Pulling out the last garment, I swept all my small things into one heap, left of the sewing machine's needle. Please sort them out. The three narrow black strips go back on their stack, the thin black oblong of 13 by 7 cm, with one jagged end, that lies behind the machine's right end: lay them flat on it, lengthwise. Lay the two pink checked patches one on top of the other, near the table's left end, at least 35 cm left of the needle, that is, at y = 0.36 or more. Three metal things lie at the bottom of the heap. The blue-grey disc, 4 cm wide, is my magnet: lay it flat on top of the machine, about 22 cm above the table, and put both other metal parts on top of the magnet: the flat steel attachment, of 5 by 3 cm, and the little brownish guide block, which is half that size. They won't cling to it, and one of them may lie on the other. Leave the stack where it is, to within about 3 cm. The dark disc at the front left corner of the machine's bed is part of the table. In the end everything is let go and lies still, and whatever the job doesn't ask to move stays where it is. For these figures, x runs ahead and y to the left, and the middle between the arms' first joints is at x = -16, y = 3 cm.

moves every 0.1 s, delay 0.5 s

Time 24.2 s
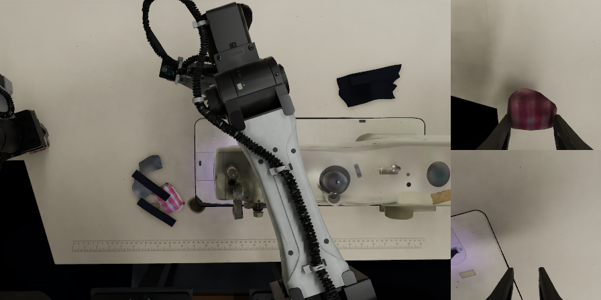C594 R504661270494599513526489596028 L410675248495600499595505530044

R471526475493515495500 L496501505504501497500
R473527472494515495500 L497503504503500497500
R476528470494515495500 L498504502503500497500
R480528466494515495500 L499504501502500497500
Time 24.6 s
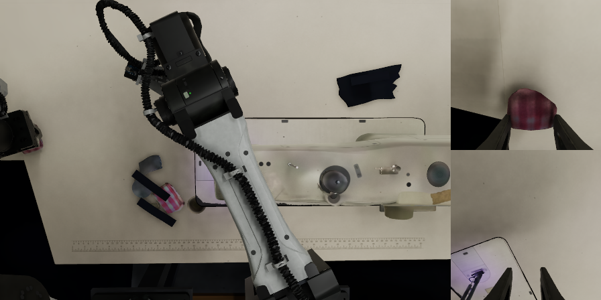C594 R492662267494599510535493593030 L406679248497600497596504529044

R481521467498515497500 L500503500502500497500
R481514468500515498500 L499502501502500497500
R480508469503515500500 L499502501502500497500
R479506472504514501500 L499501501502500497500
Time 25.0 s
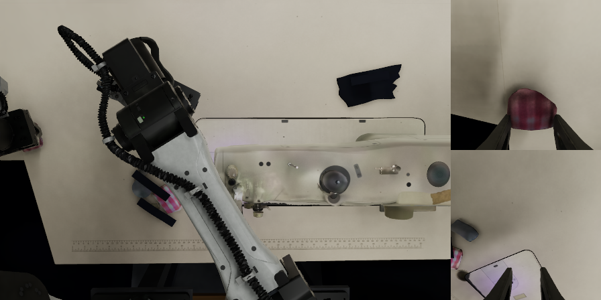C594 R479664257495600504545498589030 L406681249497600498596503528044

R482509473504514501500 L500501500502500496500
R485510483504512501500 L500500500501500496500
R488513488504510501500 L500499500501500496500
R490514492504509501500 L500499500501500496500
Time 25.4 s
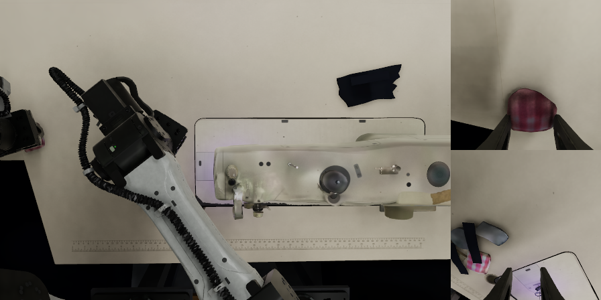C594 R474671242501600496554503584030 L406683249497600498596503528044

R492514491503507501500 L499497500502500497500
R492512492503506501500 L499497500502500497500
R492510494503505501500 L499497500502500497500
R492509496504504501500 L500497501
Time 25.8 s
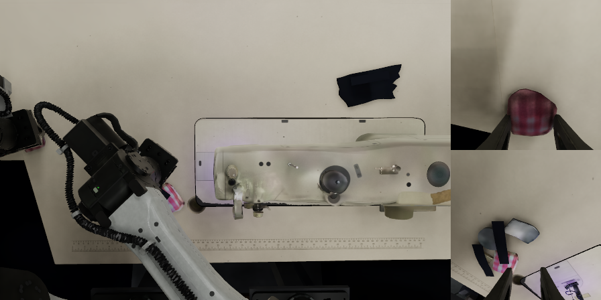C594 R470672232501600496561502579030 L406684249497600498596503528044

R493509497503504501500 L501497501
R494510496503504501500 L501497501
R494510496503504501500 L500497501
R494509497503503501500 L500498501
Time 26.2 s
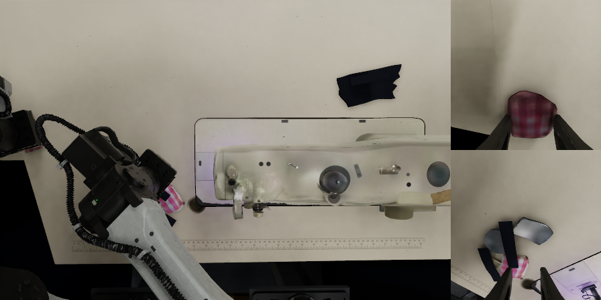C594 R469675227502600496565502576030 L405685248499600498596502528044

R494506500503502501500 L500498501
R494505502503502501500 L499498501
R496504503503502501500 L499498501
R496505502503502501500 L500498500
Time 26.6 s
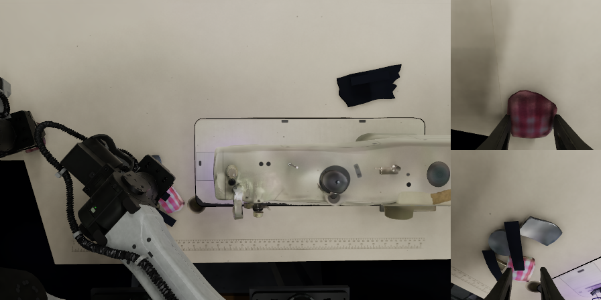C594 R468676225501600496567502574030 L406685248501600499596500528044

R496505502503502501500
R497504502 L501500498
R498502503
R499501503
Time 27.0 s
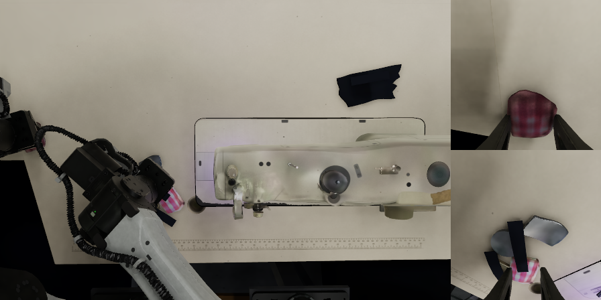C594 R468677224501600496568502574030 L405684249501600500596500528044

hold
hold
R502501500
R502501500
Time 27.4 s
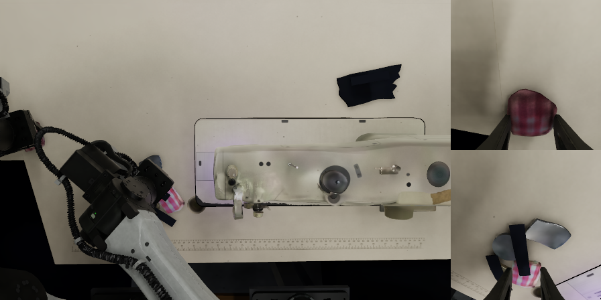C594 R467678224500600497569502573030 L405684249500600500596500528044

R502501500
hold
hold
R498505497499494500500 L500500500500500501518
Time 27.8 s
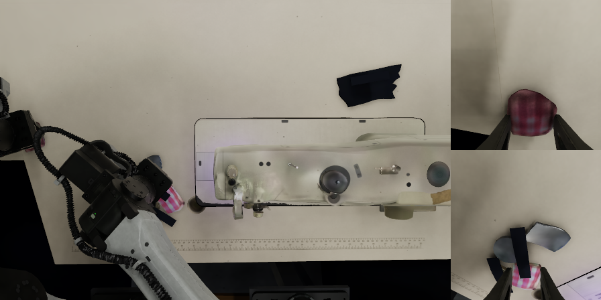C594 R466678224499600498569502572030 L405684249501600500596500528044

R495510494497489501500 L500500500499500501518
R495513495497490501500 L500500500499500500512
R496516496498492501500
R498518497498495501500
R498519497497496500500
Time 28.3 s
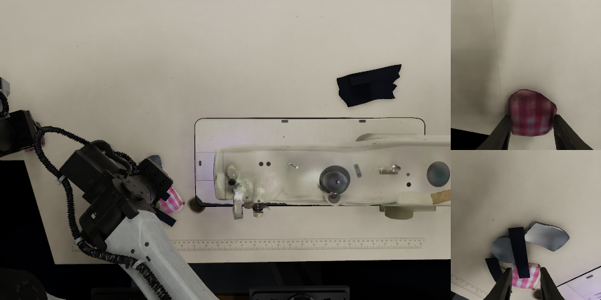C594 R466678224500600498569501572030 L405684249501600500596500528047

R497516498497497500500 L499495501
R497515498497497500500 L499490501
R497516498497497500500 L501481495
R499517497497498499500 L502474491
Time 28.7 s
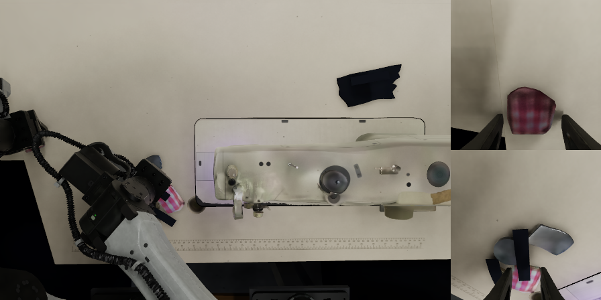C594 R466679224499600499565501576030 L406684248501600499596499528061

R500517496496498499500 L503476491
R500517495496498499500 L502469494
R500516495496498499500 L500464496504500503500
R500515496496498499500 L499461498505500503500
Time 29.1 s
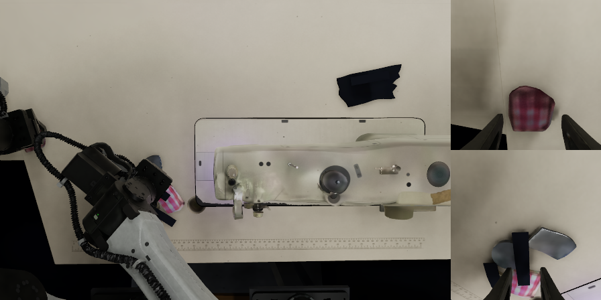C594 R466680224498600500564501577030 L405683249501600499596499528061

R499515496496498499500 L498463498505500503500
R499514496496498499500 L498468498504500503500
R500513496496498499500 L498472497503500503500
R499509496497498499500 L498473497503500502500
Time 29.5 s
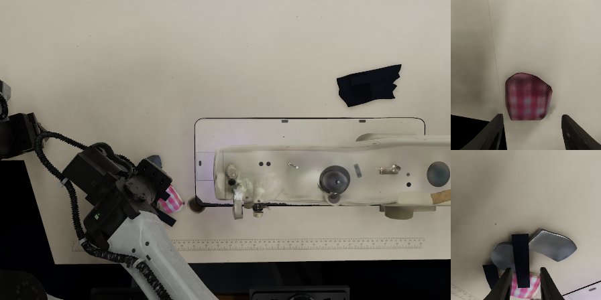C594 R466681224498600500564501577030 L407681246503600495596498528061

R499506497 L498472498503500502500
R499505498 L498471498504500503500
R499505498498500500495 L498473498504500503500
R499506498498500500495 L498476498504500503500
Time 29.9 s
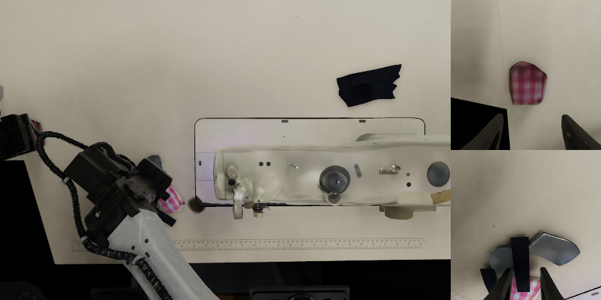C594 R466683224499600499563501577030 L407675246503600496596499528061

R500505498498500500494 L497479499504500503500
R501505499499500499494 L497481500504500503500
R501505500499500499494 L497481500504500503500
R502505501500501498494 L497481500504500503500
